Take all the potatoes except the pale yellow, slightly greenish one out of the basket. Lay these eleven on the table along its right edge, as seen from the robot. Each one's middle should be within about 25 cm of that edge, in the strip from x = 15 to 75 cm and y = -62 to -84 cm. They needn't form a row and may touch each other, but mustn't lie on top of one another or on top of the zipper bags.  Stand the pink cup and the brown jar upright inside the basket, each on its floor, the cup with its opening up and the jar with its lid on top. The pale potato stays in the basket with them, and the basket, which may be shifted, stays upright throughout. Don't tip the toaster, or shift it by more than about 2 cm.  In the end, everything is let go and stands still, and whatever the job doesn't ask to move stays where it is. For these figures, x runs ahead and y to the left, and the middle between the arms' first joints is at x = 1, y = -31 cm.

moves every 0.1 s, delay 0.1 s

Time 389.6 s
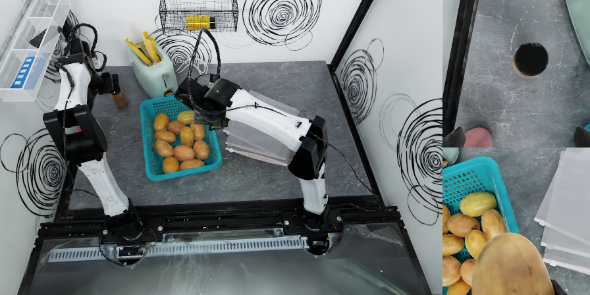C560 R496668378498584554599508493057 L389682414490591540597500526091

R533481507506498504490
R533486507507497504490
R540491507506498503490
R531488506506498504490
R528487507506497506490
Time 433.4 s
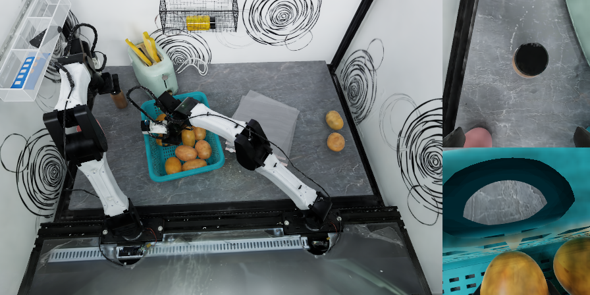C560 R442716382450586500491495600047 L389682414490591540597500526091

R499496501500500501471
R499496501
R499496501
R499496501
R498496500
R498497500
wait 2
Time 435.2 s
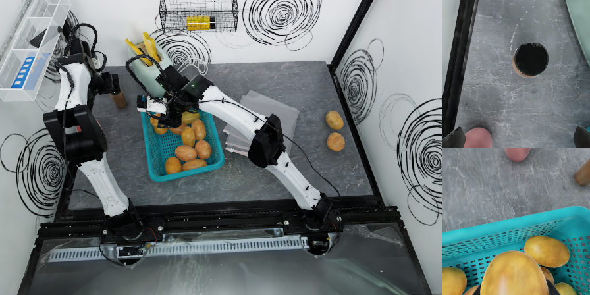C560 R447681383440580507499490600047 L389682414490591540597500526091

R551475518500512495490
R551468518502512497490
R538468514504509500490
R537475513503509499490
R539483513502510497490
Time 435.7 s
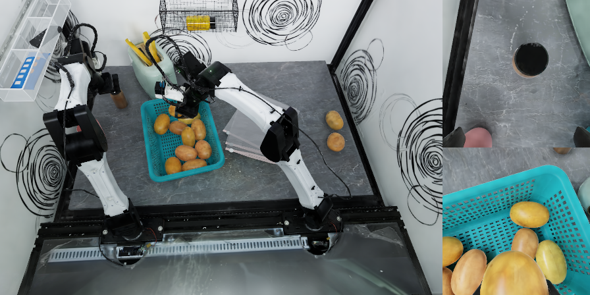C560 R464675390445583512512494599047 L389682414490591540597500526091

R544487516501511496490
R539487514501510496490
R541485514501510496490
R542485513500510495490
R548486512499511494490
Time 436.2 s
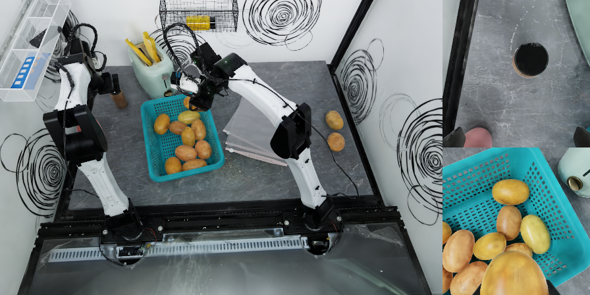C560 R476673396449585515522495597047 L389682414490591540597500526091

R542487510499510495490
R543485511500510496490
R544483510501511496490
R548483511501512496490
R542486508501510496490
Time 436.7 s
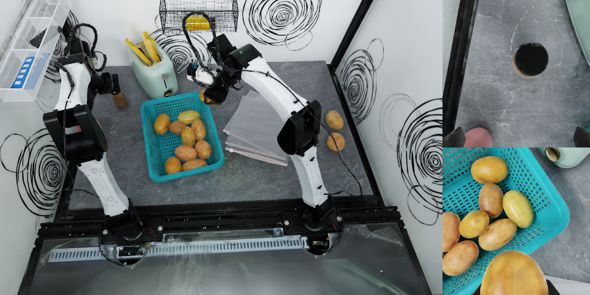C560 R493670403456588519535498594047 L389682414490591540597500526091

R542487509501510496490
R543489509501511496490
R548490510501512496490
R542490508502511497490
R542487509502511497490
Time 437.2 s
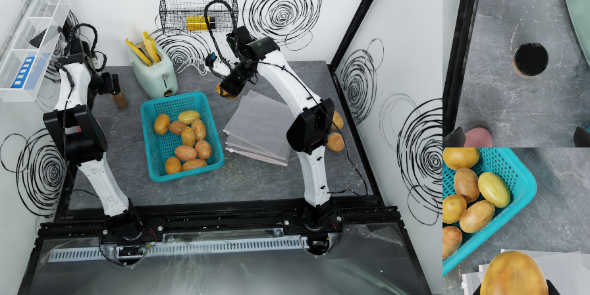C560 R506669408460589522546499589047 L389682414490591540597500526091

R542487510502511497490
R545487511502512497490
R539486509502510497490
R541485509503511497490
R542484509503511497490
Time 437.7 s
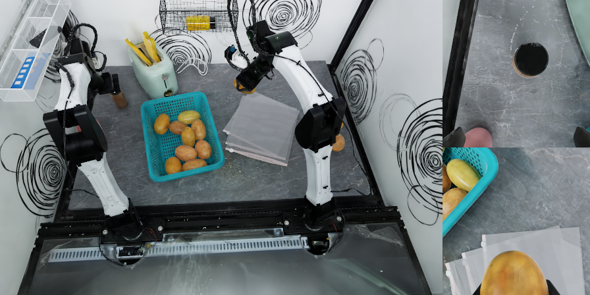C560 R520669413465590526558499582047 L389682414490591540597500526091

R547484511503512497490
R540484509503510497490
R541486509503510497490
R540490509503510497490
R545495510502511496490
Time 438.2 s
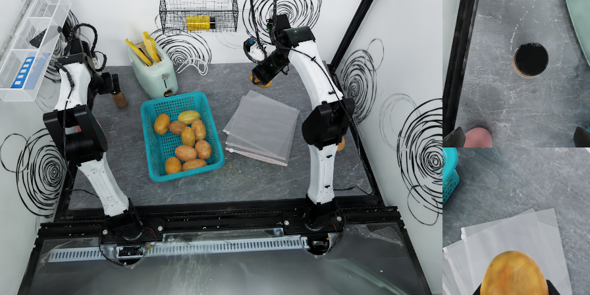C560 R534666419469590530568499574047 L389682414490591540597500526091

R539495509502510496490
R540499510501510496490
R540502511501510496490
R544505513501511496490
R538507511500510496490
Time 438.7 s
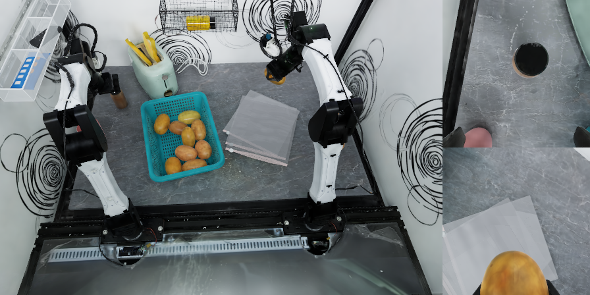C560 R551666424474590535577498563047 L389682414490591540597500526091

R538513513500510496490
R538518515499510496490
R542523518499511497490
R537523516498509497490
R538524515499509496490
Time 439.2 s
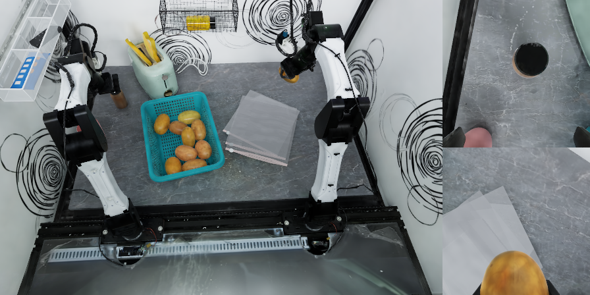C560 R563670428479590537584498554047 L389682414490591540597500526091

R537524515499509496490
R541525517500510496490
R535525514499509496490
R537528514498509496490
R537530514498508496490
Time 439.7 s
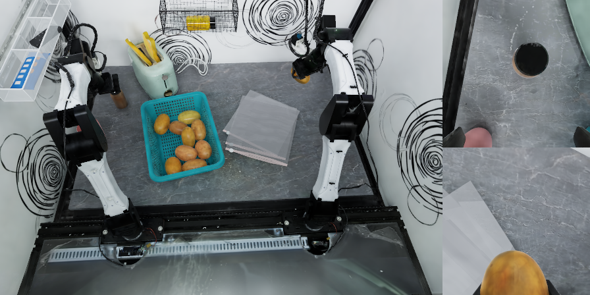C560 R575676433483591538589497545047 L389682414490591540597500526091

R541532515498509497490
R536526513499508497490
R536525514500507496490
R534525515501507496490
R536529516502507496490
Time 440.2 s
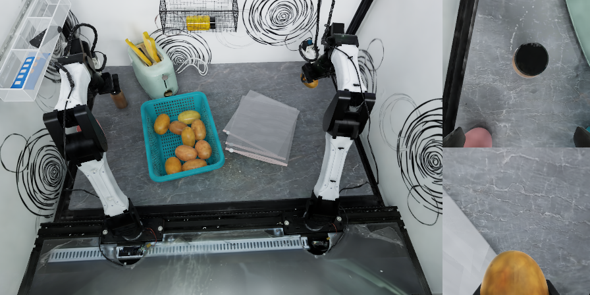C560 R587686437487592537593498537047 L389682414490591540597500526091

R531527513501506496490
R529533511500506496490
R526541509499505496490
R524548508498505497490
R521544506498505497490
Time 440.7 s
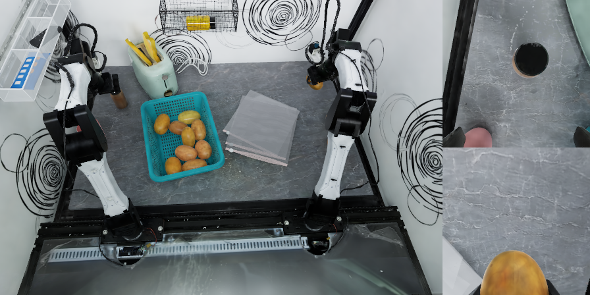C560 R595695442489592539595497532047 L389682414490591540597500526091

R517540505499504497490
R512533504500502497490
R509530503500502496490
R508528503500501496490
R508528501500501497490
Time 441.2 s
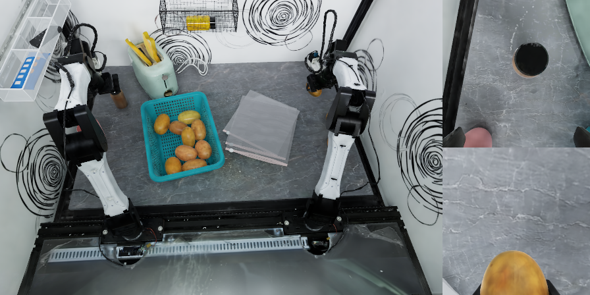C560 R598705443490592539595497530047 L389682414490591540597500526091

R508525501499501497490
R507524500499501497490
R507522500499501497490
R507522498499501497490
R507523498498501497490
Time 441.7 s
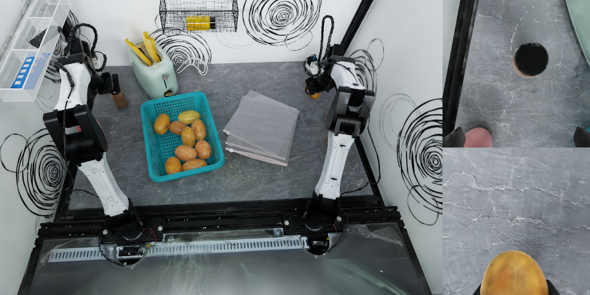C560 R598710444491591540595497530047 L389682414490591540597500526091

R507520498498501497490
R507517498498501497490
R507515497498501497490
R506515496498501497490
R506515495497501497490
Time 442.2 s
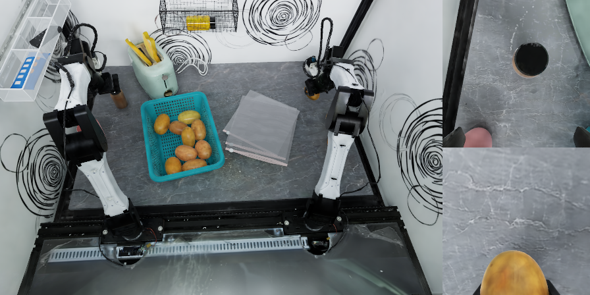C560 R598712444491591540595496530047 L389682414490591540597500526091

R506513496497501498490
R505507498
R503503499
R502499500
R500498500
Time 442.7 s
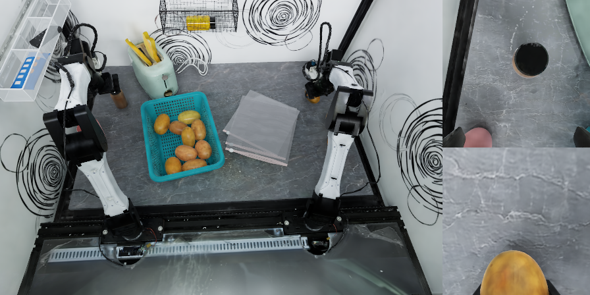C560 R600715443493592538596495529047 L389682414490591540597500526091

R499498500
R499498500
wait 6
R499499500500500500522
R499499500500500500522
R499499500500500500519
hold
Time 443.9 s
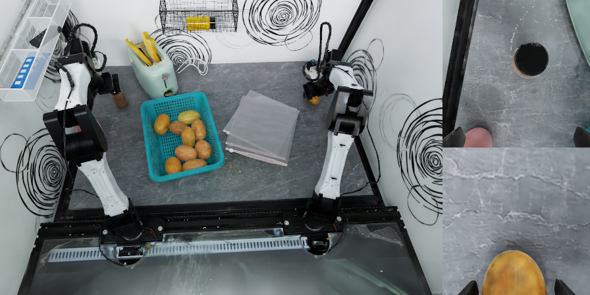C560 R600715443493592538596495529068 L389682414490591540597500526091

hold
hold
R500475495
R500452490
R495430485501501500500
R492411484503502500500
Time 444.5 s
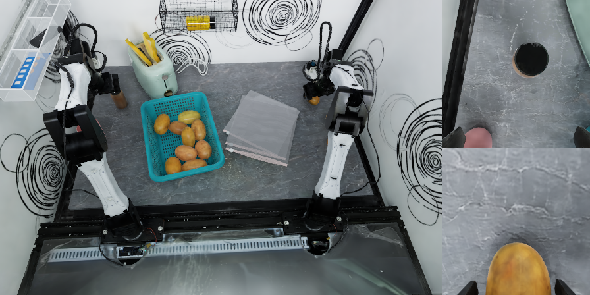C560 R600711440493594534596497529068 L389682414490591540597500526091

R493425488504502500500
R485439485502503501500
R476456479499504502500
R464469476496504503500
R458471477498504503500
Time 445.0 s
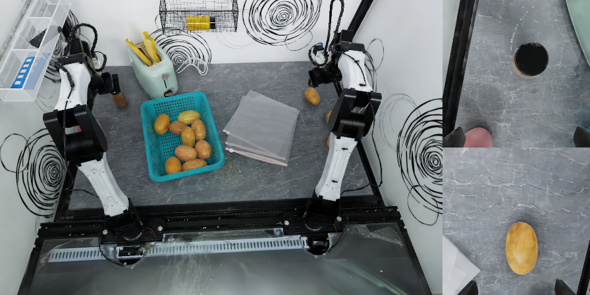C560 R595689436493592538596496527068 L389682414490591540597500526091

R457474478499505503500
R459480479499506503500
R460484481500507502500
R460487481500508502500
R471488487501507501500
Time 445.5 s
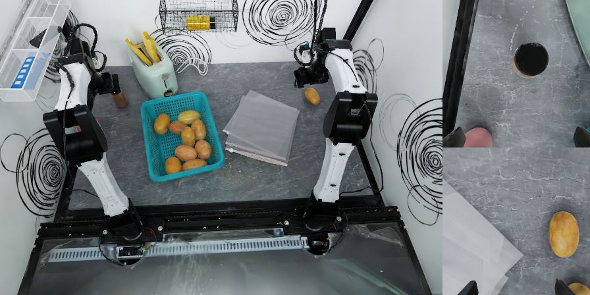C560 R576685427491594534597501525068 L389682414490591540597500526091

R472487491502507502500
R470487491503508502500
R464489487502508502500
R470488490503507501500
R468488491504507502500
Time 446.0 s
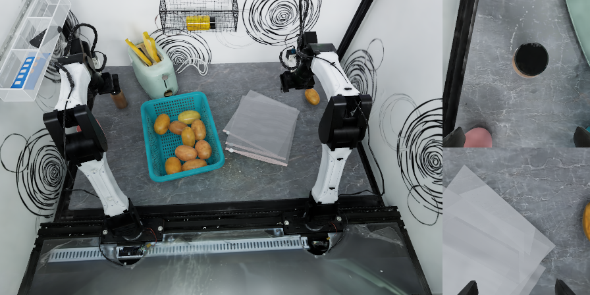C560 R562684421489594532598504521068 L389682414490591540597500526091

R469490491503508502500
R465491488503508502500
R472490492503507502500
R470490490503507502500
R470490491503508502500
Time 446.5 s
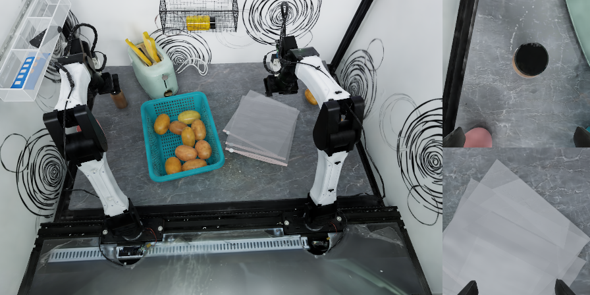C560 R548684416488594531598506517068 L389682414490591540597500526091

R465492488503509502500
R471491490503507502500
R470491490503508503500
R471490491503509503500
R466491489503509503500
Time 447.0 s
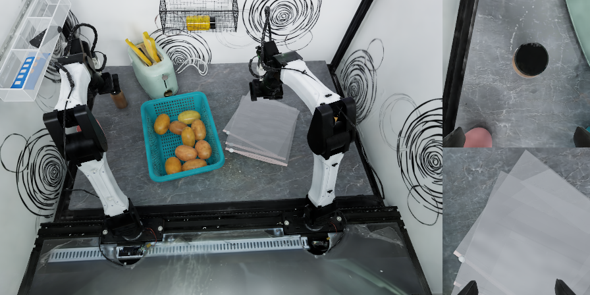C560 R535685410488595530599509511068 L389682414490591540597500526091

R472491491503507502500
R470492491503507502500
R470492491502508502500
R465493490502509502500
R471493493502508502500
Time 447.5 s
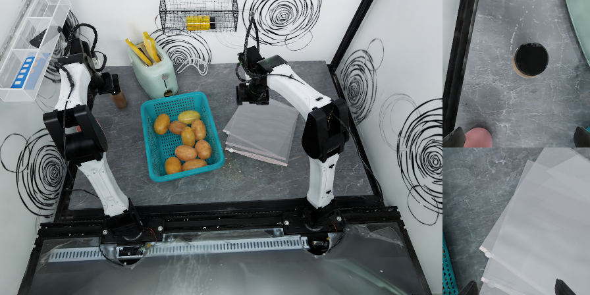C560 R521684404486594531599512507068 L389682414490591540597500526091

R470496493501508502500
R470501493500508501500
R465504492500509500500
R471505493499507500500
R470504491499507500500
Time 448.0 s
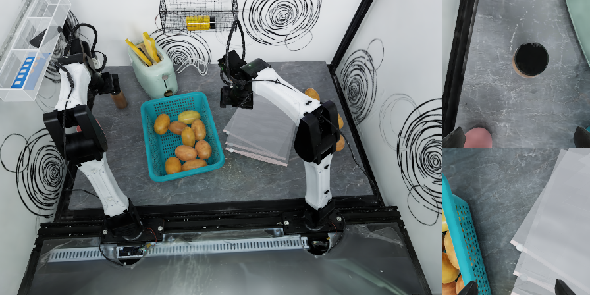C560 R506683398484594531599516504068 L389682414490591540597500526091

R471503492499508500500
R466503491500508500500
R472504492500507499500
R471505490499507499500
R471505491499507499500
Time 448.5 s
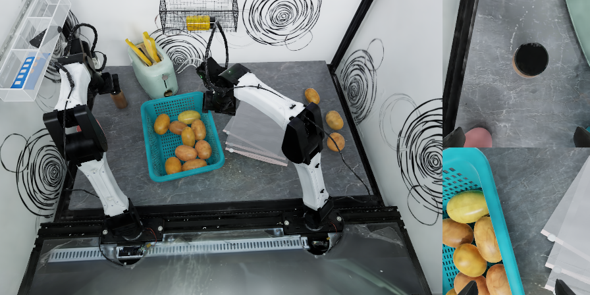C560 R493684393483594530598518500068 L389682414490591540597500526091

R468504491500507499500
R474505491500506498500
R478506491500506498500
R483506494500506498500
R486505496500506497500
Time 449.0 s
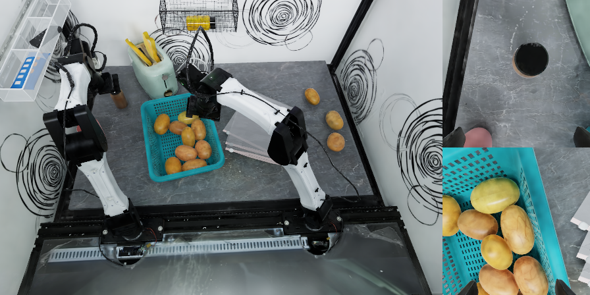C560 R480684389482594530598521496068 L389682414490591540597500526091

R487505497500505497500
R490506496500504497500
R494506496500504497500
R496507497500504496500
R495505499501503497500
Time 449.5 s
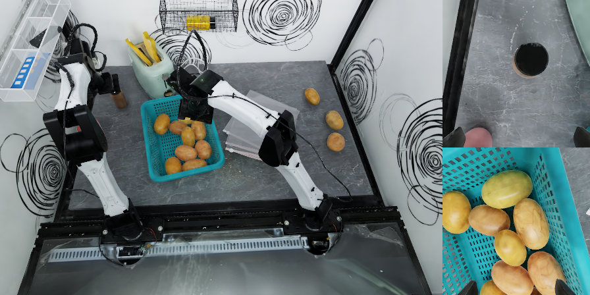C560 R475684386482594530598521493068 L389682414490591540597500526091

R494506499501503497500
R495507498501503496500
R497506500501503497500
R500506500501502496500
R503506501500502496500
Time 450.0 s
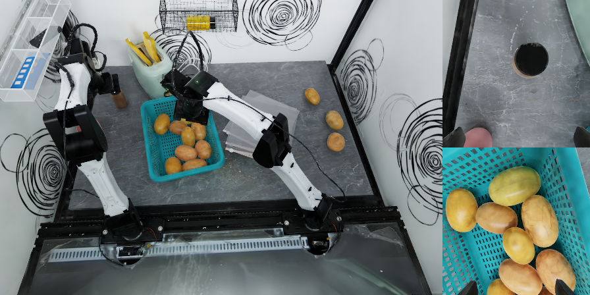C560 R472684385482594530597521493068 L389682414490591540597500526091

R503506502501502496500
R503506502501502497500
R504507502501502497500
R503507501501502497500
R501505501
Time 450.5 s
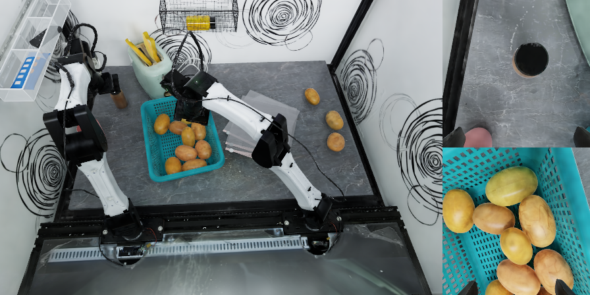C560 R473685385484594530598519491068 L389682414490591540597500526091

R500502501
R499502501
R499502501
R499502501
hold
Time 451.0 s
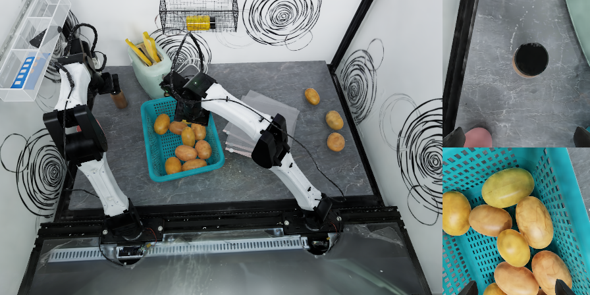C560 R473686386486594531598518491068 L389682414490591540597500526091

hold
hold
R496505498500493497500
R492511495500487494500
R489517493501481491500
R489519490501478489500
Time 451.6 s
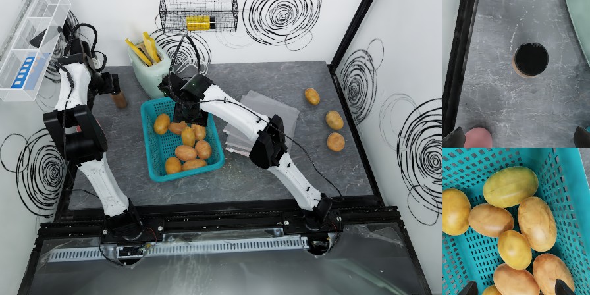C560 R470689385486594530599515498068 L389682414490591540597500526091

R491518490501476489500
R491517492501476489500
R492518494503476491500
R491520495505476493500
R491525496503477491500
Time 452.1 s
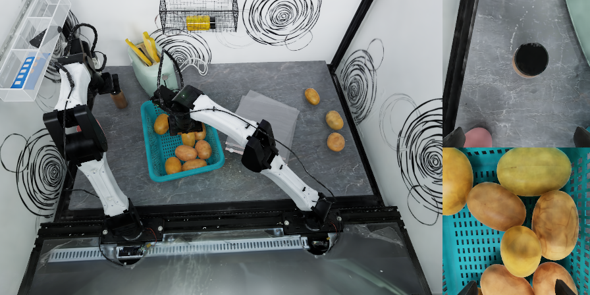C560 R467703381493596527597500525068 L389682414490591540597500526091

R486513501503479494500
R484496507505485499500
R493507506502490498500
R503516503499494496500
R502520504499496497500
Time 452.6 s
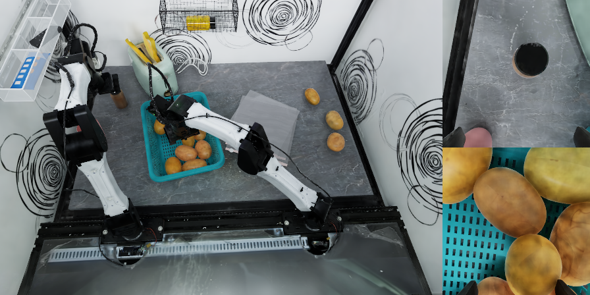C560 R463706382492595530591495541068 L389682414490591540597500526091

R501522504498498498500
R499522503498498499500
R498519502497498500500
R497519501497498500500
R496518501497498501500
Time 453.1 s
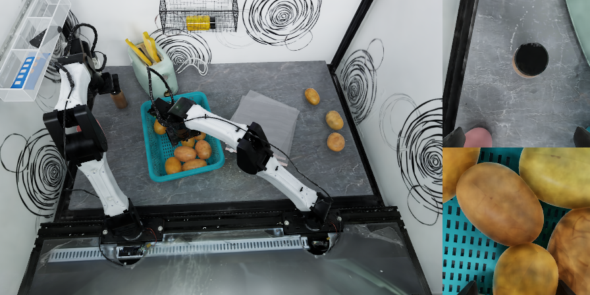C560 R464711384495595531591492541068 L389682414490591540597500526091

R495516501497498502500
R496514500497498501500
R497512500497498501500
R497511498497498501500
R498509498497498501500
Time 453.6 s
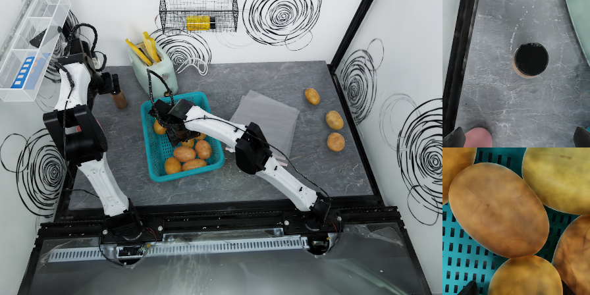C560 R463714385494595531591492541068 L389682414490591540597500526091

R498509498497498501500
R499508498497498501500
R499506497497498500500
R499504497497499500500
hold
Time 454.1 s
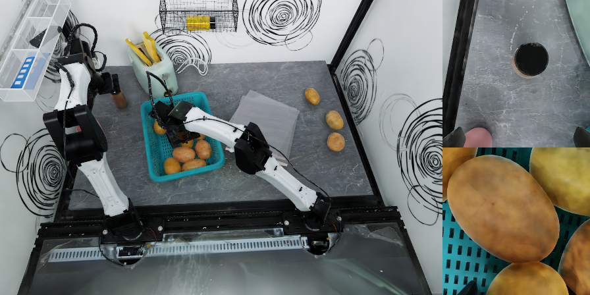C560 R463717384494596529590493543068 L389682414490591540597500526091

R500496500
R500493500
R500492501
R500493501
R500495501
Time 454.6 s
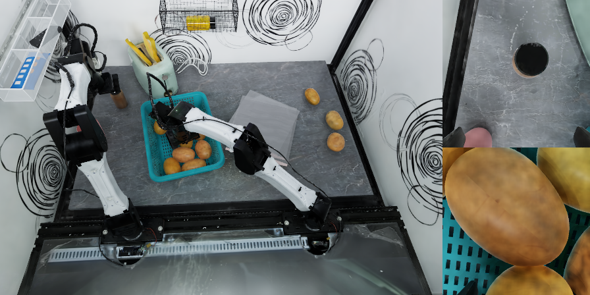C560 R462716384493596527590494543068 L389682414490591540597500526091

R501499501
hold
hold
hold
hold
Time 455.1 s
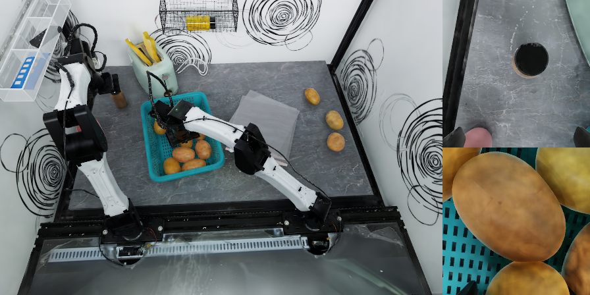C560 R462716384493596527590494543068 L389682414490591540597500526091

R501500501501500500460
R501500501501500500460
R500500499500500500464
R500499499500500500466
R500499499500500500466
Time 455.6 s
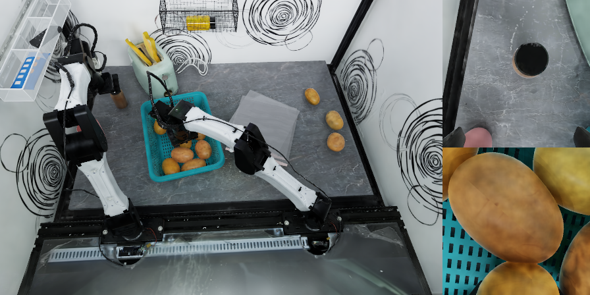C560 R463716384494596528590494543052 L389682414490591540597500526091

R500499500500500500466
R501479496502500503490
R502459493504500505490
R509438490504500505490
R513418490504500506490
R509429492504500506490
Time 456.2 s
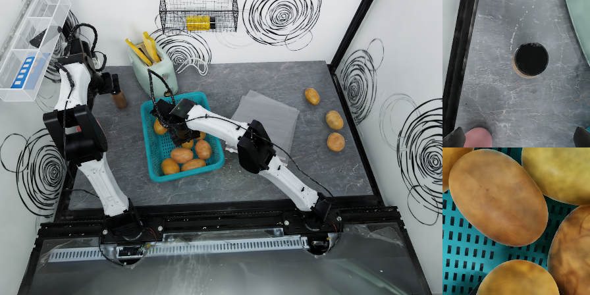C560 R466704382492595529590495543052 L389682414490591540597500526091

R518430491504501506490
R526432490504502506490
R536428489504504507490
R538420490506506510490
R541419493507508511490
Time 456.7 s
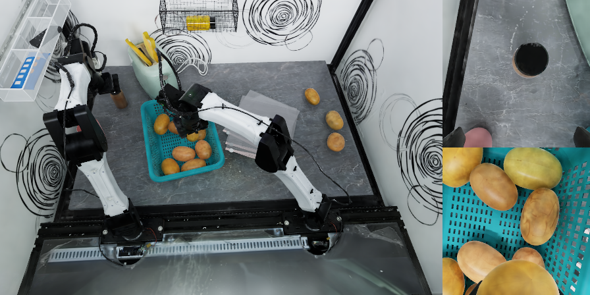C560 R475683378487594533591498541052 L389682414490591540597500526091

R544423493506509511490
R550434491504510508490
R556443489503511506490
R556459488501510503490
R553470487500509502490
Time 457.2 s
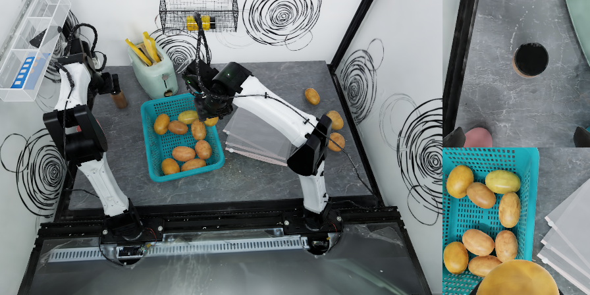C560 R494659376482590539595506531052 L389682414490591540597500526091

R549478488499508501490
R535485491499506501490
R534489492499506501490
R537494491499506501490
R544496489499507500490
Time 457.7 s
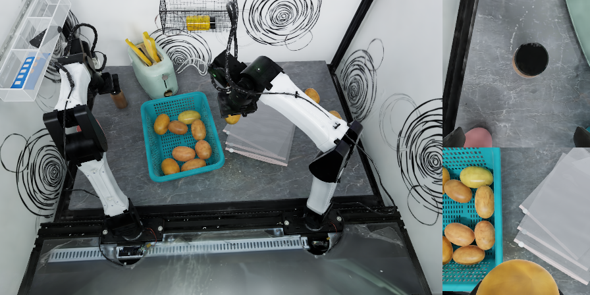C560 R510656374488591539597504522052 L389682414490591540597500526091

R534492491500505502490
R532493491500505502490
R533499491499505501490
R540505491497506500490
R531501493499504501490
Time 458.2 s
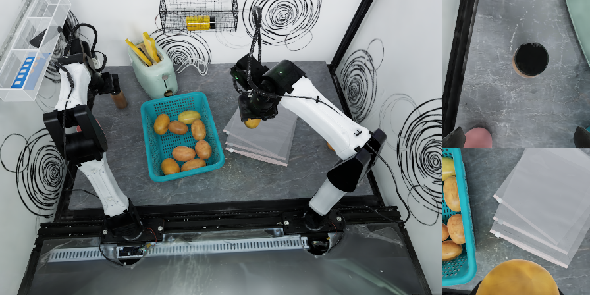C560 R527659371495593536599501512052 L389682414490591540597500526091

R530500493499504501490
R531502492498504500490
R537505490497505499490
R530503492498504499490
R530503491498503499490
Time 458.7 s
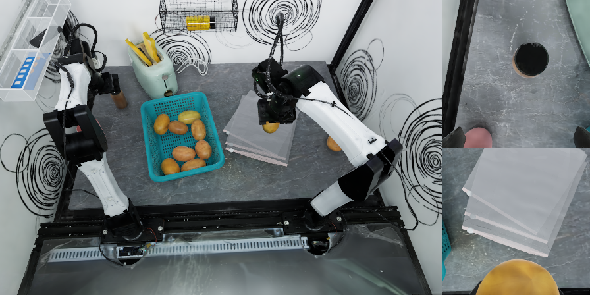C560 R542663369501595532600498502052 L389682414490591540597500526091

R532504490497503499490
R539507489496505499490
R531503491498504499490
R530503490498503499490
R532505490497503499490
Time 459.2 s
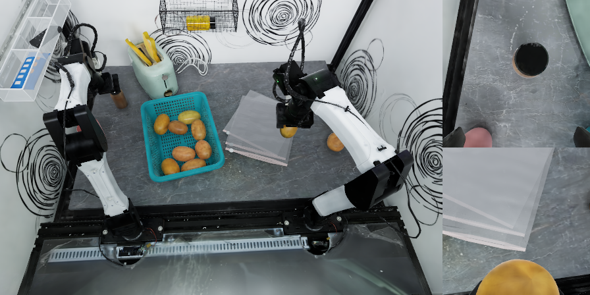C560 R555666367507596527600494494052 L389682414490591540597500526091

R539508489496504499490
R530505492498503499490
R528505492497502500490
R529506492497502500490
R537509491496503499490
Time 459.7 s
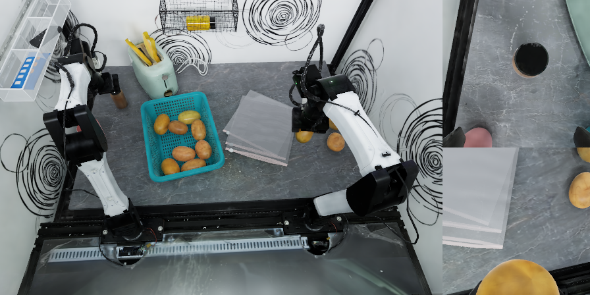C560 R570671365512597520598491485052 L389682414490591540597500526091

R528506493497501499490
R526506494497500500490
R529507494497501501490
R536511493495503501490
R527508494497501500490
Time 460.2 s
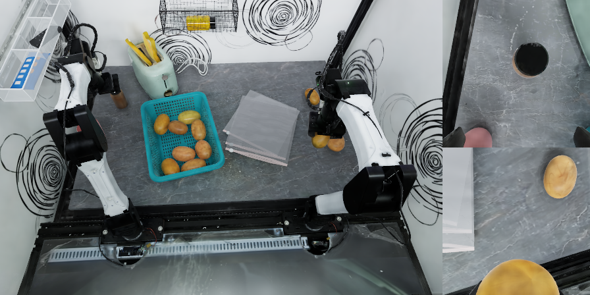C560 R585676361516598511597487477052 L389682414490591540597500526091

R525510496497500501490
R527514496497500501490
R535518495497502501490
R527514497497501501490
R526515499499500501490
